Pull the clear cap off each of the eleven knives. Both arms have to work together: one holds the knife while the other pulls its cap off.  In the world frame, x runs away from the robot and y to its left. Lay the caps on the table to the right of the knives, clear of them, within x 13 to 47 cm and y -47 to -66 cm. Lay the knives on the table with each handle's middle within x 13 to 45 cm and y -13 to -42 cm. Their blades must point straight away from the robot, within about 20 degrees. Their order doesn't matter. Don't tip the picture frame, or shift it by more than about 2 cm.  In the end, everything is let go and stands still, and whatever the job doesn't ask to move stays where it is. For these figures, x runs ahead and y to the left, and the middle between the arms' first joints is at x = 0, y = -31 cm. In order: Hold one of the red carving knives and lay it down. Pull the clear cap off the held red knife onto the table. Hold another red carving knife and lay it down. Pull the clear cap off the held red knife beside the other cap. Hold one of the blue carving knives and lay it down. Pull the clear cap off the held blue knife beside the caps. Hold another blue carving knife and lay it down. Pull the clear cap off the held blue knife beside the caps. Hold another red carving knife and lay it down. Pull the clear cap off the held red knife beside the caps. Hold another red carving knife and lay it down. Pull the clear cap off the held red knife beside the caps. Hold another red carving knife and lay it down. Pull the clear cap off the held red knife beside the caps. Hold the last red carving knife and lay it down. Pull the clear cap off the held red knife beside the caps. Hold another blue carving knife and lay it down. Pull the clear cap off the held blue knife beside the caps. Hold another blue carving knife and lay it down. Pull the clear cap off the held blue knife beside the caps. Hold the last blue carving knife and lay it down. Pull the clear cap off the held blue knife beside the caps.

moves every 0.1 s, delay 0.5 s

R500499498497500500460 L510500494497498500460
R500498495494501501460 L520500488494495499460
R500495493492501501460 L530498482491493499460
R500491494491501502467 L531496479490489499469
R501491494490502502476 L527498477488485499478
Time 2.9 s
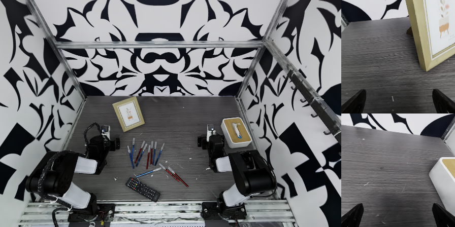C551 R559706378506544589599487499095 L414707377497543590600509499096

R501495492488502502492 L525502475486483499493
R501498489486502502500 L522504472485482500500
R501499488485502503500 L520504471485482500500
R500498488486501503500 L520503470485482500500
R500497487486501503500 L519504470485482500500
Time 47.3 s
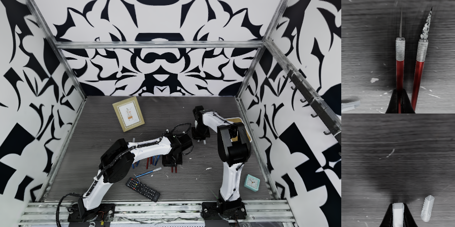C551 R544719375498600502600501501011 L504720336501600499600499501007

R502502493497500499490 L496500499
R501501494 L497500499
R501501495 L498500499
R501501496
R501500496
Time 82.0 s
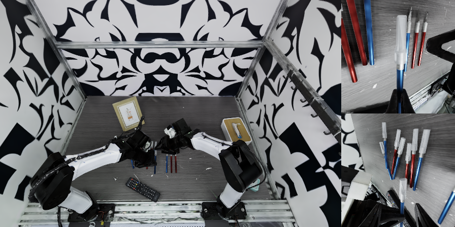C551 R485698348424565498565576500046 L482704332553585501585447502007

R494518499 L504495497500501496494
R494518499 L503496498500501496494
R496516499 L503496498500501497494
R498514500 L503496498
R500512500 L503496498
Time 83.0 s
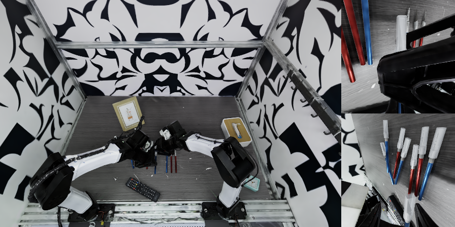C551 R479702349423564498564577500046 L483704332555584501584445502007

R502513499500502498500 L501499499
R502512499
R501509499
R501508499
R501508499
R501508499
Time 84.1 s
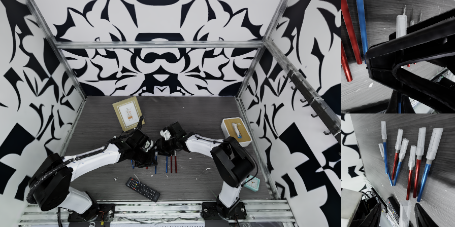C551 R479703349423564499564577499046 L484703331556583501583444501007

hold
hold
hold
hold
R500500500500500500460
R500501500500500500460 L500501500
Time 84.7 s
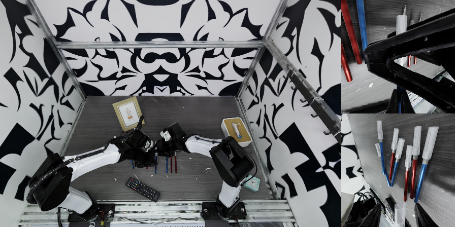C551 R480705348424565499565576499046 L484703331557582501582443501007

R500501500500500500475
R500499500500499500490
R499498500500499500490
R499499500500500500490
R499499504 L501501497
R499498507 L501501494
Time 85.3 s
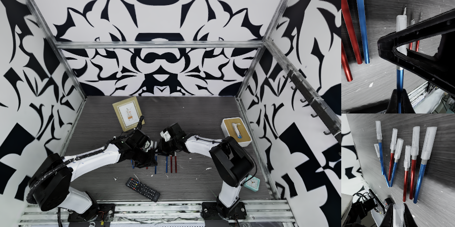C551 R480705348424565500565576499011 L483703331557583501582443501007

R499498514 L500501490
R500497520 L500499487
R499495526 L500497482
R501493532 L501496478
R518494527501502496490 L504498485500503503494
R531495514501500491490 L504499500501500507494
R531497504500499490490 L502501505501499508494
R538497501500499488490 L503503510501498511494
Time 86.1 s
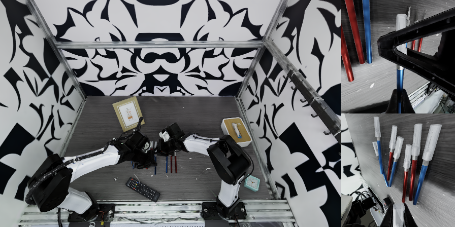C551 R479707349425566497566575500011 L483704330556583502583444504007

R541492501502498487490 L502506511501498514494
R547489503503498485490 L503508512500499517494
R551487505504498484490 L502509513500499519494
R552488503503497483490 L500509512500499520494
R552490500502497482490 L498510511500499521494
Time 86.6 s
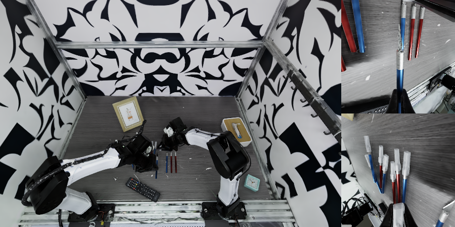C551 R486709356430571498571570496011 L485703326554584500584446501007

R553492498502497482490 L497510510500499522494
R554491498502497482490 L496511510500499522494
R555491498502497482490 L495511510500499522494
R555490499502497482490 L494512509500498523494
R554490500502497482490 L493512509500498523494
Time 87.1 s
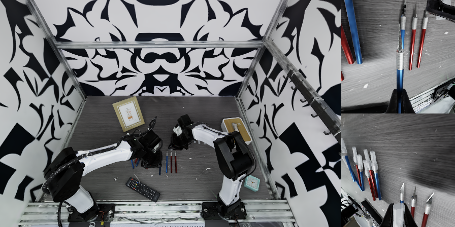C551 R503710358445583498583555497011 L489705331541591499591459501007

R554490499501497481490 L493512509500499524494
R554489499502498481490 L490519506500499520494
R554489499501498481490 L488525503500499518494
R553489498501498482490 L486529500500499515494
R540489498501498487490 L488522500500499512494
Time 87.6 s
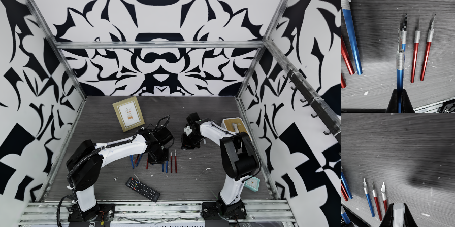C551 R522712358464593498593536498011 L493708336522598500598478501007

R534493498501498488490 L491516501501499509494
R529497497501498490490 L493511502502499506494
R529500496500498490490 L493511501501500506494
R527502495500499491490 L492512500501500506494
R523502496500499493490 L491513499500500507494
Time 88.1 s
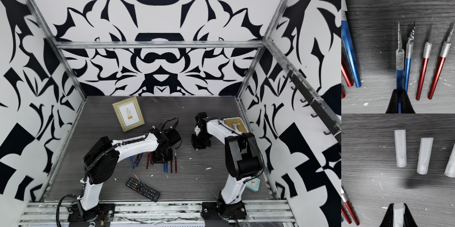C551 R540714359485599498599515499011 L493715338506600499600494501007

R517500497500499495490 L490513498500500507494
R512501497499499497490 L490511498500500507494
R509502497 L490510498500500507494
R507505495 L490509498500500507494
R507508494 L490509498500500507494
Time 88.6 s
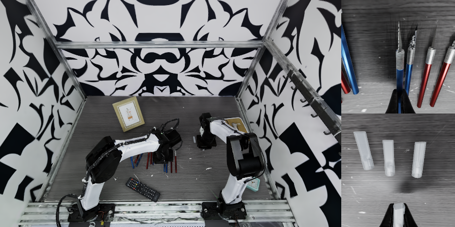C551 R549715359496600499600504500011 L494717339506600500600494501007

R506509494498500498490 L490509498500500507494
R506508494498500498490 L490509498500500507494
R506505495 L491508497500500506494
R506502495 L492505497499500505494
R505501495497500499490 L494501498499500503494
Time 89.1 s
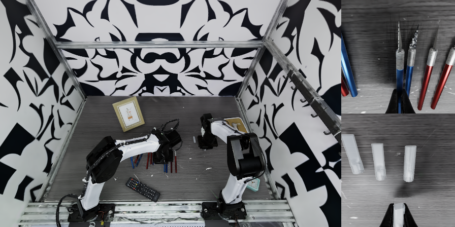C551 R551717360498600501600502501011 L494718339506600500600494501007

R505501494497500499490 L496500498
R505501493496500499490 L496500498
R505501493496500499490 L496500498
R505501493496500499490 L496500499
R505500494497500499490 L496500499
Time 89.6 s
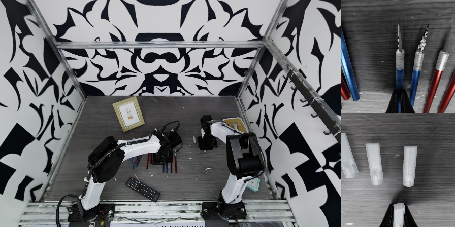C551 R551719360499600502600501501011 L492720339502600501600498501007

R505499494497500499490 L497500498
R505499494497500499490 L497500498
R505499494497501499490 L497500499
R505499494497501499490 L497500499
R505499494497501499490 L497500499
R505499494497501499490 L497500499
R505499494497501499490 L497500499
R504499495 L497500498
R502499496 L497500499
R500499498 L498500499
L498500499
hold
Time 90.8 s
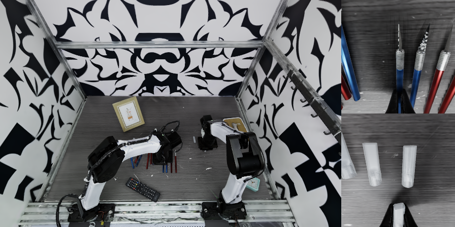C551 R552719359499600501600501501011 L492720339501600501600499501007

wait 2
R500499500500500500514 L499500499499499501514
R500499501500500500513 L499500499499500501510
R500499501500500500511 L500500500500500500508
L502500501
L502500501
R500499502 L502500501
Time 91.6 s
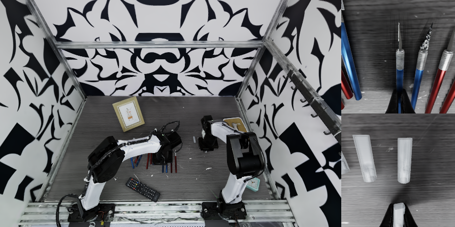C551 R553719358500600499600500501011 L491720339500600500600500501007

R499487502 L502491501
R499476502 L502481501
R487459499501500504500 L498465505
R476446496502500508500 L495451510501501498500
R465448490502500512500 L487456516502503497500
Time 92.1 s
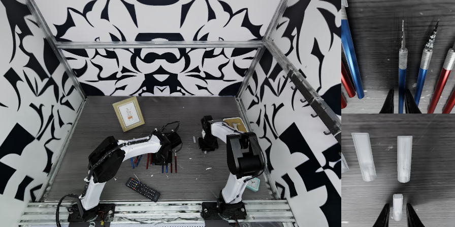C551 R553719358500600498600500501022 L491720338499600500600501501017

R456456486501500515500 L477465521502505497500
R453468482499500516500 L470475523502506497500
R465479486498501513500 L479482517502506498500
R465477489500502513500 L484493512502506498500
R464475493502502514500 L489499509502506497500
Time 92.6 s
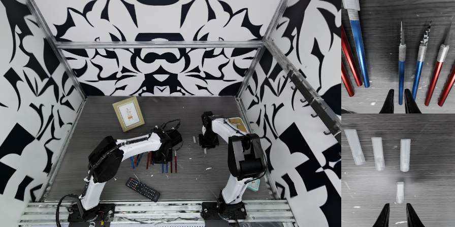C551 R550710359498600499600502501022 L490714339497600498600503501017

R462472493503502514500 L490502510503505497500
R464473494503501514500 L493501513504504495500
R473478496502502511500 L498496513505503494500
R477481497502501510500 L502495511505503495500
R479482497502501509500 L505494508505502495500
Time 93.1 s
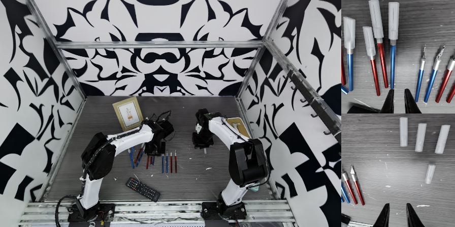C551 R538702354485599496599515501022 L481711346496600497600504498017

R479481497503501509500 L505494507504502495500
R480481498503500508500 L504495506504501495500
R482481499504500508500 L504496506504501496500
R483482500504500508500 L503496506504501496500
R483482499504500508500 L504495506504501496500
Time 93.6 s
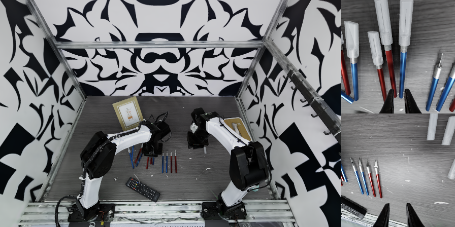C551 R529697352475597496597525500022 L477715347496600496600504494017

R483482499504500507500 L503496506503501496500
R485484500504500507500 L503495506503501496500
R488485502504500506500 L503495505503501496500
R491486503504500505500 L503495505503501496500
R491486503504500505500 L503494505503501497500
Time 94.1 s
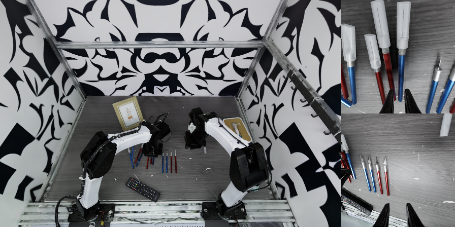C551 R525695351471596496596529499022 L478716347497600497600503494017

R491486503504500505500 L503493505503500496500
R492487502504500505500 L503493505503500496500
R492487502504500505500 L503493505503500497500
R492487502504499505500 L503493505503500497500
R492487502504499505500 L503493505503500497500
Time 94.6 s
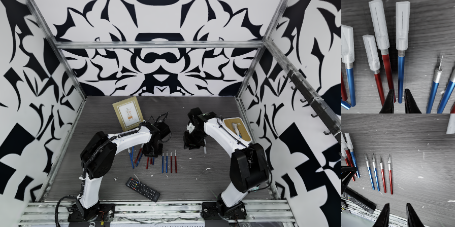C551 R523694350469595496595531499022 L478716347497600497600503493017

R492487502504500505500 L503493505503500496500
R492488502504500504500 L503493505503500497500
R492487502504500504500 L503493505503500497500
R492487502504499504500 L502493504502500497500
R492488502504499504500 L502493504502500497500
R492488502504499504500 L502493504502500497500
R493488502504500504500 L502493504502500497500
R493488502504500504500 L502493504502500497500
R493488502504499504500 L502493504502501497500
R493488502504499504500 L503493503502501497500
R492488502504499504500 L503494502502501498500
R493488502504500504500 L502496501
R493488502504499504500 L502496501
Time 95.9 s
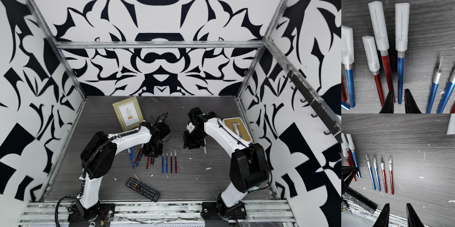C551 R523694350469595496595531498022 L478716348497600498600503494017

R493488502504500504500 L502496500
R493488502504500504500 L502496500
R493488502504499504500 L502496500
R493488501504499504500 L502499500
R493488502504499504500 L502502499
R493488502504500504500 L501504499501502499500
R492488502504500504500 L501506498
R493488502504499504500 L502507499
R493488502504499504500 L503506500
R493488502504499504500 L503507500
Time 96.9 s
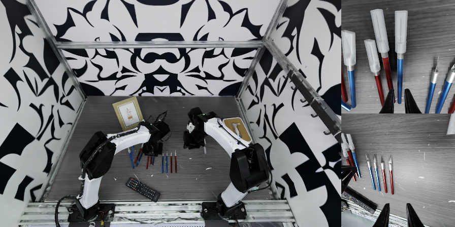C551 R523694350469595496595531498022 L478716349499600499600501493017

R493488502504499504500 L502509500
R493488502504500504500 L501510499
R493488502504499504500 L501512498
R493488502504499504500 L501513498
R493488502504500504500 L501513498
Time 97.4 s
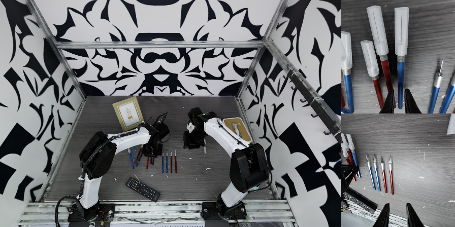C551 R523694350469595496595531498022 L478718348499600500600501493017

R493488502504499504500 L501515498
R493488502504499504500 L501516498
R493488502504499504500 L501516498
R493488502504500504500 L500500500500500500500
R492488502504499504500
